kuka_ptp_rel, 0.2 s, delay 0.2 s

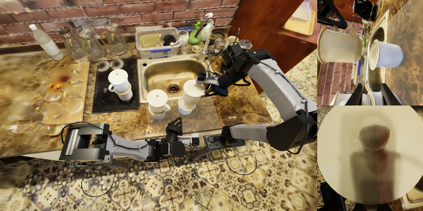R joints 7 70 68 -80 -24 -67, 198 -252 201, 6 43 -90, 97 -24 -5, 16. L joints -97 112 56 29 -60 52, 96 -111 135, 81 -55 -21, -31 -8 -95, 30. Camera -119 16 761, 45 -5 -89, -13 -99 -1

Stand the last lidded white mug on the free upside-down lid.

R: PTP_REL {A1 0.00, A2 -0.06, A3 -1.01, A4 -0.26, A5 0.28, A6 -0.34}
R: GRIP(0.0)
L: GRIP(30.2)
